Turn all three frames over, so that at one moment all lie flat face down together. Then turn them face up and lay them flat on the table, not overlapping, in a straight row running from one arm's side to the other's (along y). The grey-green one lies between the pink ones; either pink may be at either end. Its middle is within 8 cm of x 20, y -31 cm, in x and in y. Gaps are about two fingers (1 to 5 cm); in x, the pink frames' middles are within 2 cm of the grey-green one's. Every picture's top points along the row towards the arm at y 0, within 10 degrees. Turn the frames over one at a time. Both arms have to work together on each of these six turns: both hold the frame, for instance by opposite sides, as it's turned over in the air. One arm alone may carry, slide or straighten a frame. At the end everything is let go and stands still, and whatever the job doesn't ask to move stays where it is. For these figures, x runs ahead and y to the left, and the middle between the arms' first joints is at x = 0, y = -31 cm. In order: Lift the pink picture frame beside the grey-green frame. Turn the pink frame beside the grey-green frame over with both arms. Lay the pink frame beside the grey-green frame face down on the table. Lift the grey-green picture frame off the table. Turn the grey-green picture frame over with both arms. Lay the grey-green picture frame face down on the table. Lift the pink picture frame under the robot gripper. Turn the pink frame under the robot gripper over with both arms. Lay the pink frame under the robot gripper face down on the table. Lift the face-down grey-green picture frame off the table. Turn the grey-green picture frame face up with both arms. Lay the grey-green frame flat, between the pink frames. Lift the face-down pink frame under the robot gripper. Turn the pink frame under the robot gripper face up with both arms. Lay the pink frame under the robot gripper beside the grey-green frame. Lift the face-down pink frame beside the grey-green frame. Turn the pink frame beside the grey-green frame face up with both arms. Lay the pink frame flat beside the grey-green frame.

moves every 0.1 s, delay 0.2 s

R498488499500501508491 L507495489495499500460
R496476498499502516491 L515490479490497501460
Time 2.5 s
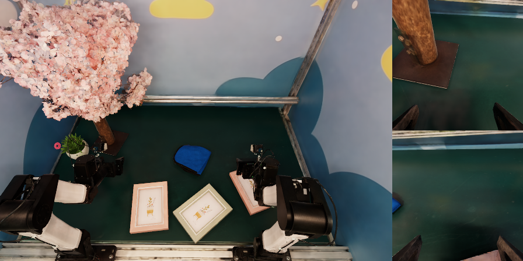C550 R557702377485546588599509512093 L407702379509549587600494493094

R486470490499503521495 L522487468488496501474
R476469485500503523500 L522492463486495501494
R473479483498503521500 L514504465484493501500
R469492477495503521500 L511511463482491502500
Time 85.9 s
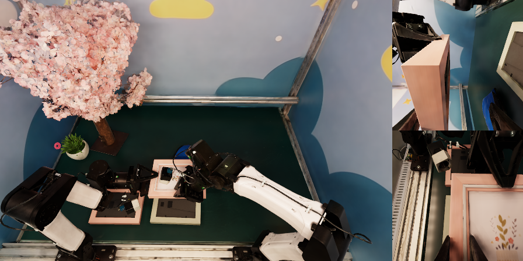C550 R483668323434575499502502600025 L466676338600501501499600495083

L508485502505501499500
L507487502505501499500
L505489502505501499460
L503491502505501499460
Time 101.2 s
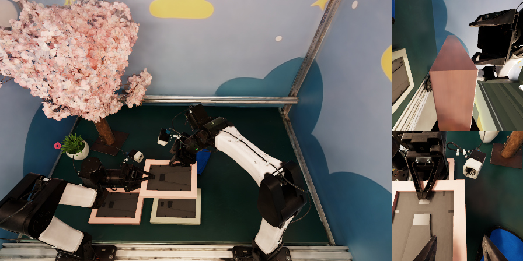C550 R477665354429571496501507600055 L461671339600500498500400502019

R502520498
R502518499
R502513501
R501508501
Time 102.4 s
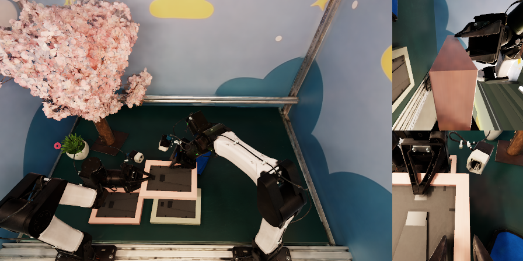C550 R477672353428569494499508600021 L461671338600501498501400504019

R503501500500501498480 L500497501
R503501500500501499480 L500497501
R501495500 L500497501
R499489499 L500497501
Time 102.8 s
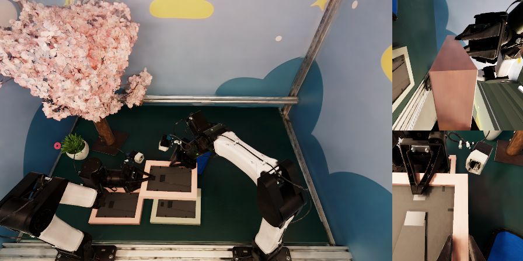C550 R477672353428569494499508600021 L461672339600501498501400504019

R499490500 L500498501
R498490501 L500498501
R499492501
R499493500
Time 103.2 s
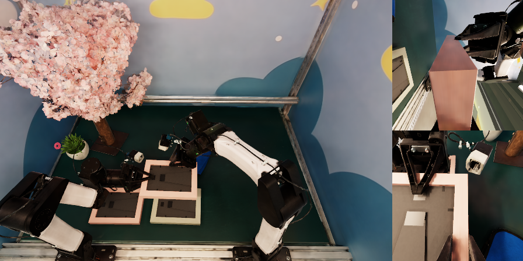C550 R477671354428569495499506600021 L461671339600500498500400503019

R499493500
R499493500
R499494500
R499495500
R499497499 L499502500
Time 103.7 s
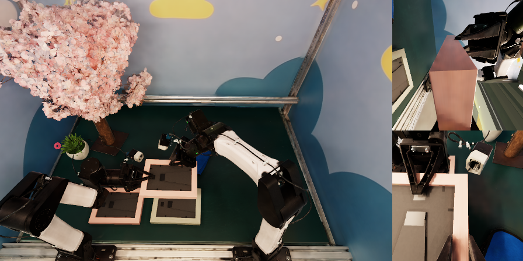C550 R477670354429570495499505600021 L461670339600500498500400501019

R499497499 L499503499
R499498499 L500503499
R499498499 L500503498
R498498499 L500503499
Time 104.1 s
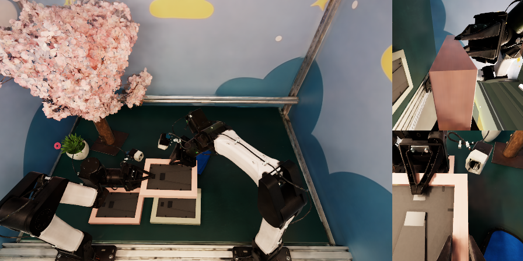C550 R477669354429570496499505600021 L461670339600500498500400501019

R498498498 L500503499
R498498499 L500503499
R499498499 L500503499
R498498499 L499503500
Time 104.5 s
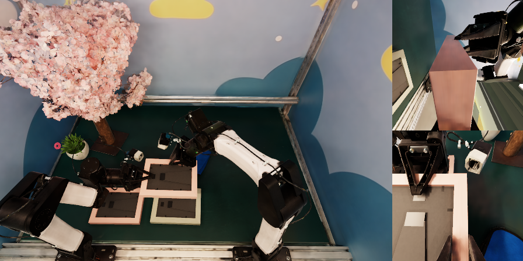C550 R477669354429571496500506600021 L461670339600500498500400500019

R498498499 L500503499
R498498498 L500503499
R499498499 L500502499
R499497499 L499502500
R499497499
R498497499
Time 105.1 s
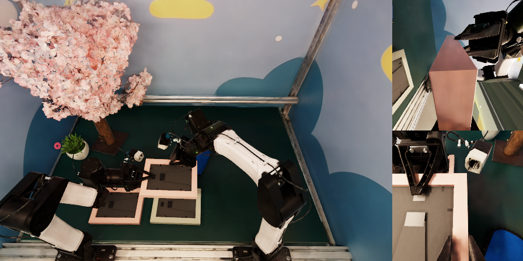C550 R477669354430571496500507600021 L461670339600500498500400501019

R498497499 L500502499
R498497499 L500502499499500501529
R498498499 L500502499499500501529
R498498500 L500501500498500500524
R499500504505497500490 L500498501
R500501505507497500490 L500496501
R500501505507497499490 L500497501
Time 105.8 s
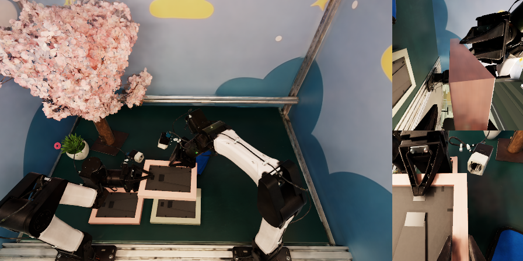C550 R477669352429570492502513599021 L461671339600501498501400500046

R501503504505498499490
R513497504505500499490 L490499501499496500538
R525491504504501498490 L480500501500493500538
R539493501503502497490 L474500501500491500520
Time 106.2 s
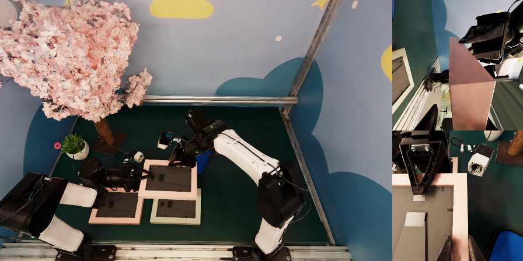C550 R477668352428569492500510599021 L461671339600500498500400501055

R548495494502501497490 L475497500501492500500
R549499487 L478495499503493500500
R547509481499498497490 L486495498503496500500
R545516478498497497490 L493496498
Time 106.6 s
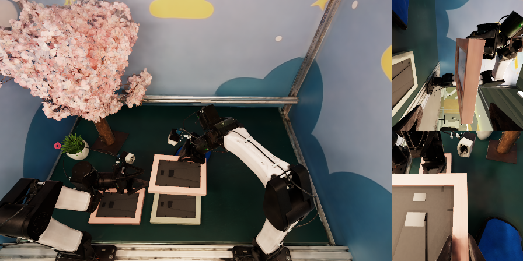C550 R487665356429570499503505600021 L453672340600501507500400504084

R543519477497497498490 L498497498
R543520477497497498490 L499497499
R542519477498497499490 L499497500
R541519476498497499490 L499498500
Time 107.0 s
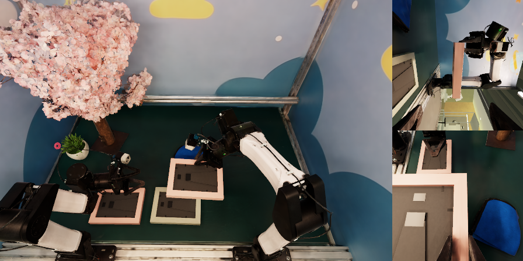C550 R502669353431572500504503600021 L451671339600500510500400503084

R540520475497496500490
R539520475497496500490
R538521474496496500490
R537523473496496500490
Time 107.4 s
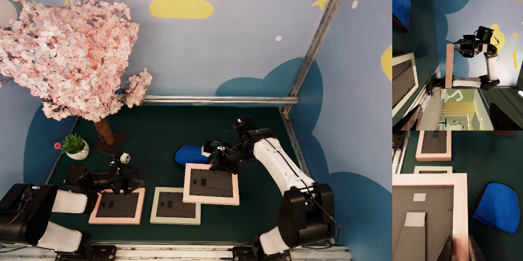C550 R517675350432573503504500600021 L451670339600500510500400502084

R536524472495496500490
R534525471495496500490
R530529471495496500490
R526535471494496500490
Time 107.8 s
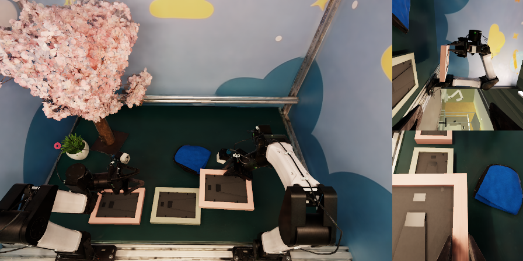C550 R529680348433574505505498600021 L451670339600500510500400501084

R523538472493496500490
R515545477493496500490
R508550482494496499490
R502543484494497499490
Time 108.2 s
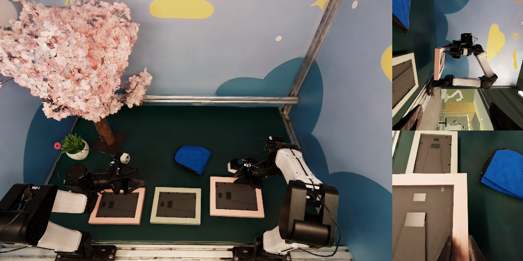C550 R538689344433574505504497600021 L451670339600500510500400502084

R501537486494498499490
R501532487495499499490
R500530485494499499490
R499528483492499499490
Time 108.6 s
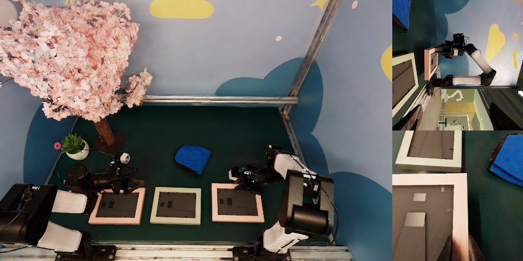C550 R540701344433574505502495600021 L451670339600500510500400502084

R499524484492500499490
R499522483491500499490
R499518482491500499519
R500516482491499499519
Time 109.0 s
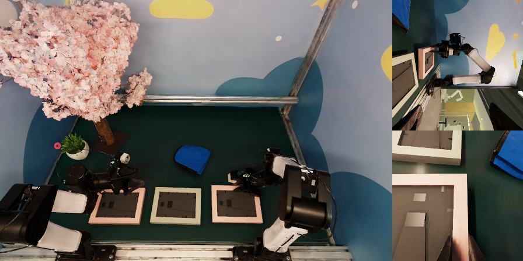C550 R540705344433574505502494600021 L451670339600500510500400501084

R500514482492499499517
R500512481491499499500
R499512480491499499500
R499512479491499499500
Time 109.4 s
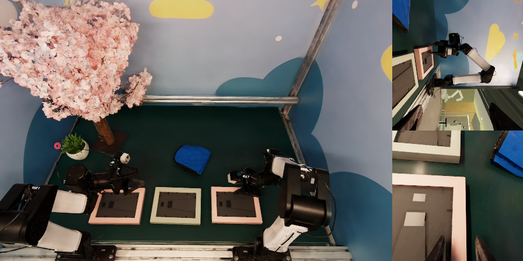C550 R540707345433574506502494600039 L451670339600500510500400501084

R499503481492499499510
R501494487494500499510
R501488492496500499505
R501485495497500499500
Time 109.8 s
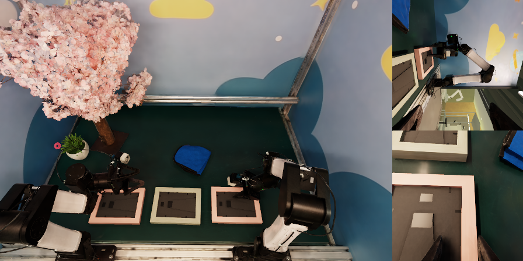C550 R539709341432574502502499600046 L451670339600500510500400501084

R501483497
R502483499
R502484498
R501484498
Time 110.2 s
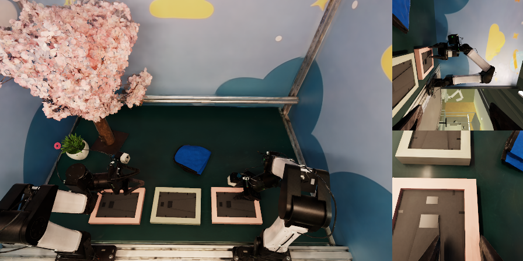C550 R539706340432573500502501600049 L451670339600500510500400501084

R501486498
R501488499
R502491499
R502493499
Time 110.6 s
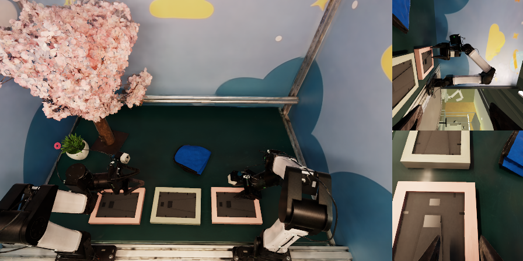C550 R539703340432573500501502600049 L451670339600500510500400501084

R502494500
R502494500
R502494500
R501494500
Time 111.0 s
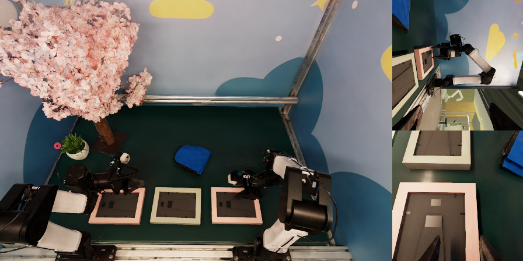C550 R539703340432573499501503600049 L451670339600500510500400501084

R501496500
hold
hold
hold
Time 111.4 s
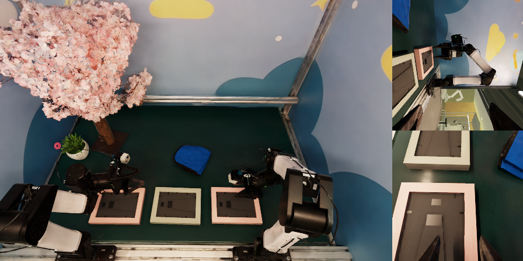C550 R540701340433574499501502600049 L451670339600500510500400501084

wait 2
R487495501 L500510500
R474489502 L500520500
R462486504 L500519500
R457486506 L500510500
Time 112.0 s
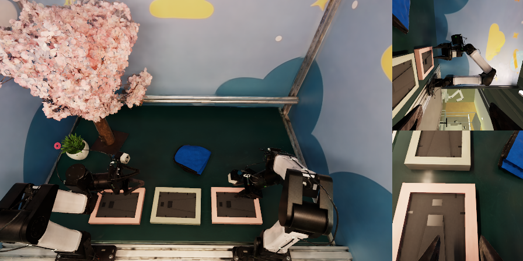C550 R538701339433574498500503600049 L451672339600500510500400501084

R458489509500505501500 L500498500504500500500
R457492510500507501500 L500498501503500500500
R456493511500507502500
R456494512500507501500
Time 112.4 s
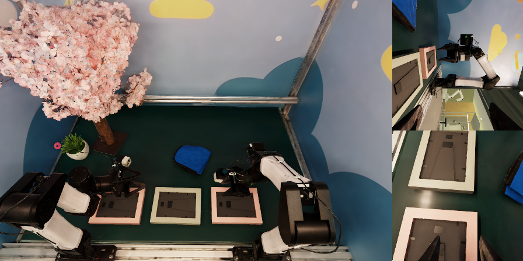C550 R525696339434575496496502600049 L451676339600500510500400503084

R456496512501507501500
R456496514501507501500
R455494517502507502500
R454495519503507502500
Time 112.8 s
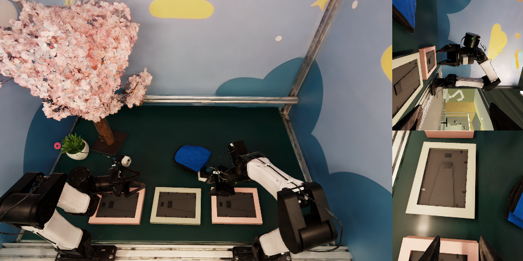C550 R509695338435576495497504600049 L451675339600500510500400501084

R452497519503507502500
R452499518503506502500
R454505518503506502500
R459510519503506503500
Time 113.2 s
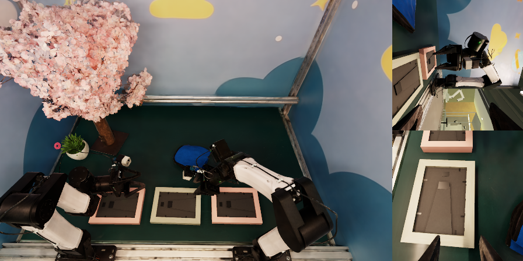C550 R496694339436576495498505600049 L451675339600500510500400501084

R464513518503506503500
R469511517504505503500
R476509516505504504500
R483508515505503504500
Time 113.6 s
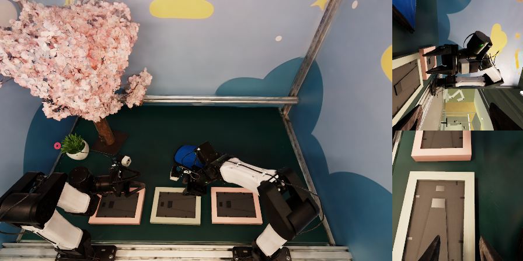C550 R486699340437577495501507600049 L451675339600500510500400501084

R488509514505503504500
R490510511504502503500
R492512508503502503500
R493513505502501503500
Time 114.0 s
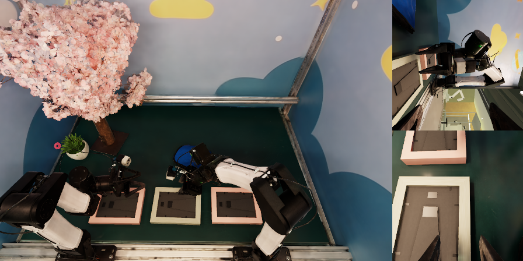C550 R484701343436577498503504600049 L451675339600500510500400501084

R494515503502501502500
R494514503502501502500
R494511503502501502500
R495508504502501502500
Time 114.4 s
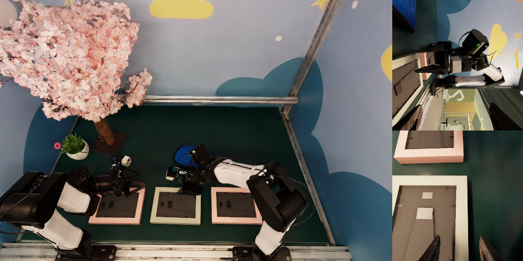C550 R483704343436576499503504600049 L451675339600500510500400501084

R495506504502501502500
R495505503
R496506502
R496506502
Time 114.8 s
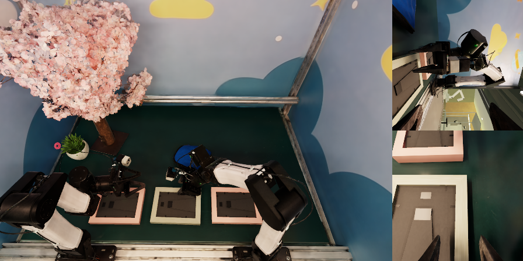C550 R483704344435576500503503600049 L451675339600500510500400501084

R496505502
R496502503
R497499503
R499499502
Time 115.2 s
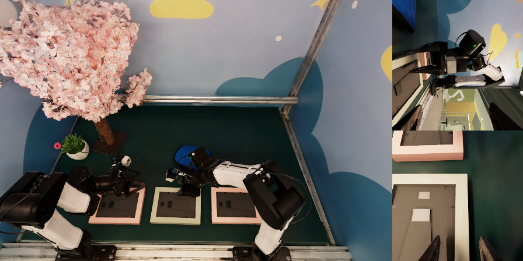C550 R482706344435576500504503600049 L451675339600500510500400501084

hold
hold
hold
R501504499
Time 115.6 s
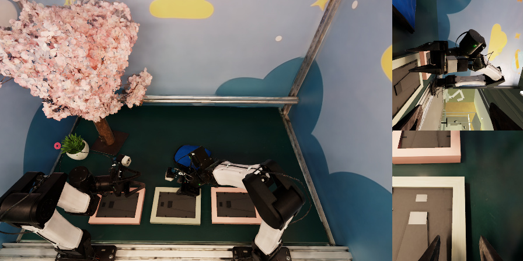C550 R482706344434575502504502600049 L451675339600500510500400501084

R501508499
R501511499
R501511500
R501510501
R501508502
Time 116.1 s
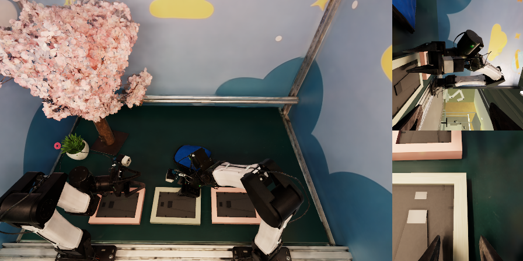C550 R482708344435576501504503600049 L451675339600500510500400501084

R502509502
R503512500
R504512499499500499460
R506512498498500498460
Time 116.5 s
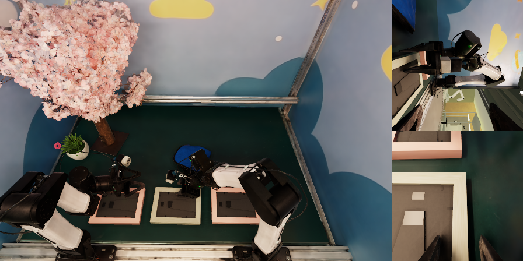C550 R481709344433574502504501600049 L451675339600500510500400501084

R507512499499500497472
R508513499499501496481
R508513499499501496480
R508513499499501496480
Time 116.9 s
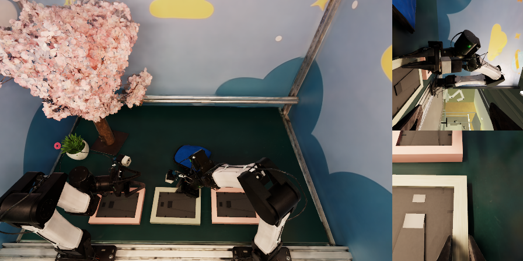C550 R481709344431573501503501600021 L451675339600500510500400501084

R507498499499501496490
R505483499499501496490
R504468499499501496490
R503466501500501496490
R501455501
R498447501
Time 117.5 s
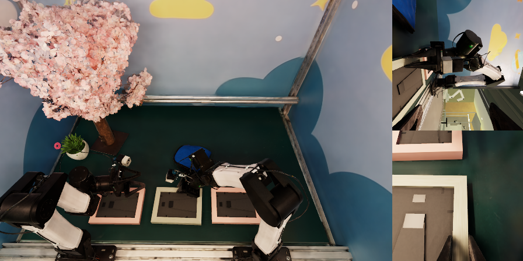C550 R482707344435576501505503600021 L451675339600500510500400501084

R497445500
R497440501501498503490
R498440500500498503490
R499445500500498503490
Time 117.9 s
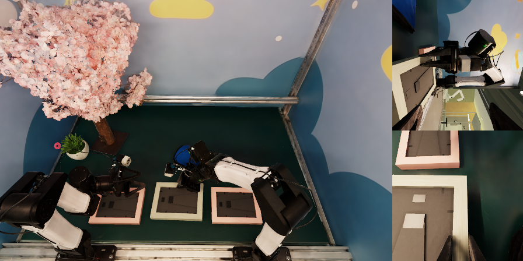C550 R482697345436577502505502600021 L451675339600500510500400501084

R502445504500497503490
R505444508500497503490
R505446510500497504490
R506449514500496504490
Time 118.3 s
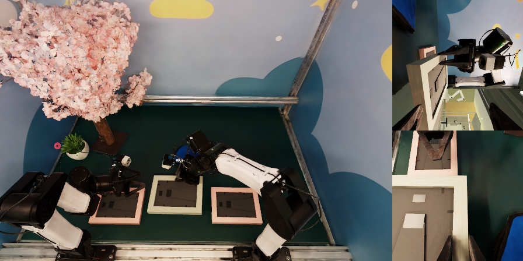C550 R482683347437578501505502600021 L451675339600500510500400501084

R507454514498495503490
R505467508497495503490
R503479500497496503490
R501488491497496503490
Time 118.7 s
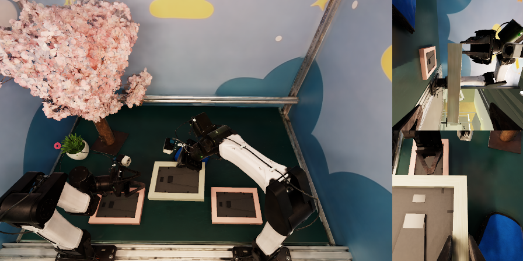C550 R484670356436577504505499600021 L451675339600500510500400501084

R499489491497496503490 L508500500500501500500
R497487494498496504490 L515500500500503500500
R497486495499497505490 L527500500500505500500
R496486497500497505490 L533500500500505500500
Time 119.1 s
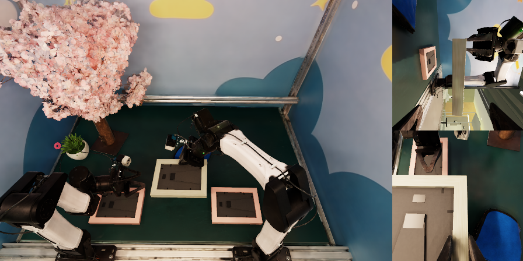C550 R485670355437578501504502600021 L451675339600500509500400502084

R497489498500498504490 L532501502500504500500
R498491499 L524502504
R499495500 L518498506500499500500
R500498500 L514494505500499500500
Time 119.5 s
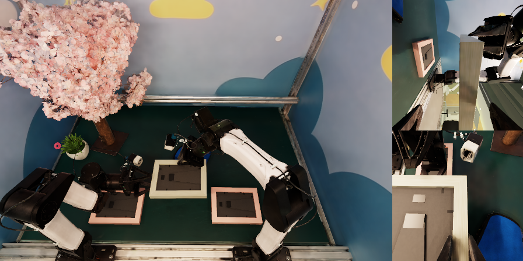C550 R484667353434575498501503600021 L462675338600500499500400502084

L513491504
L511490502501500500500
L509489501
L509490501
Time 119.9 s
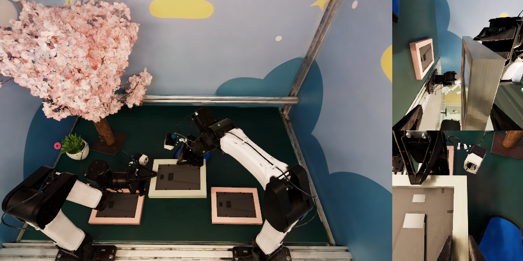C550 R484667353434575498501503600021 L465675339600501499501400503084

L509490501502500499500
L509489500
L506490500
L504492500502500499460
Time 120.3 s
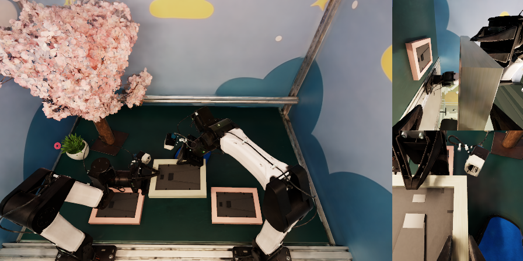C550 R484667353434575498501503600021 L468673339600501498501400503084

L503493500502500499460
L503493500502500499460
L503494499502500499460
L502495499501500500464
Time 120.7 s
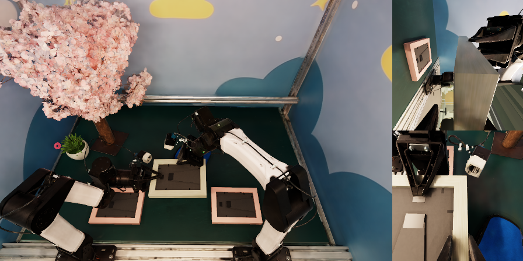C550 R484667353434575498501503600021 L469672339600501498501400503041

R499498500 L500501498499500501481
R499498500 L501502498499500501481
L501502498499500500481
L501502498
